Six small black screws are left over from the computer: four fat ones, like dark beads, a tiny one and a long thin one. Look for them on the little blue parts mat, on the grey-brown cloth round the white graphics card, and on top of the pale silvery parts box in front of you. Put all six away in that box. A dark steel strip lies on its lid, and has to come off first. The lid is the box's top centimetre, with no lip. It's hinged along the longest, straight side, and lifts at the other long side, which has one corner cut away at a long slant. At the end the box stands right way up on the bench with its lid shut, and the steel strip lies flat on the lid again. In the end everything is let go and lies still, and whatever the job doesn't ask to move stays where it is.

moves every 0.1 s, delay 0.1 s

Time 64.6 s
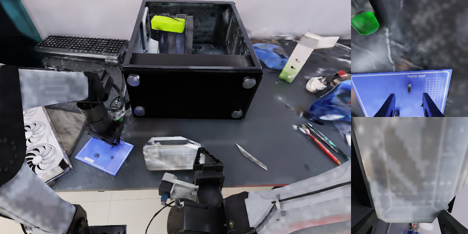C550 R518617310493524597497403523080 L452638331506600502591495459038

L500508499
L500507499
L500507499
L500507500
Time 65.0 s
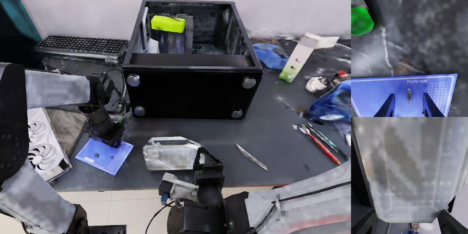C550 R518617310493524597497403523080 L452640331506600502591495459038

L500505499
L500502499
L500502499
L500502499
L500502499
L500502499
L500502499
L500502499
L500502499499500500495
L500502499499500500495
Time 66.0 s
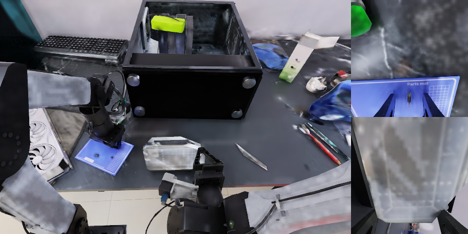C550 R518617310493524597497403523080 L452641331506600502591496459036

L500502499499500500492
L500502499499500500492
L501502498499500499492
L501502498499500499492
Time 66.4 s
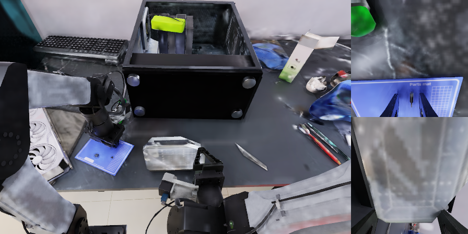C550 R518617310493524597497403523080 L451641332505600503591497459026

L501502498499500499492
L501502498499500499492
L501502497499500499492
L501502497499500499492
